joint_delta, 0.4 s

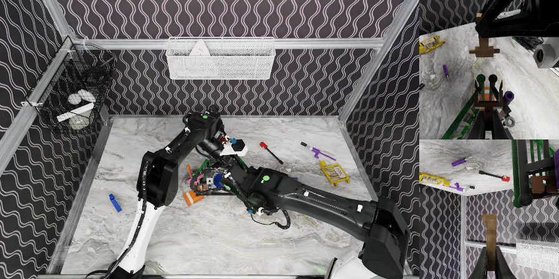R joints 56 93 74 -58 58 -104, 299 -123 209, 77 -38 -51, 46 89 3, 9. L joints -27 140 129 -83 62 92, 342 -43 155, -43 -77 -47, -88 48 2, 9. Camera -125 56 891, 63 1 -78, 0 -100 -1

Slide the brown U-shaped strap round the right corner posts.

R500509490496510497491 L504485492508478496491
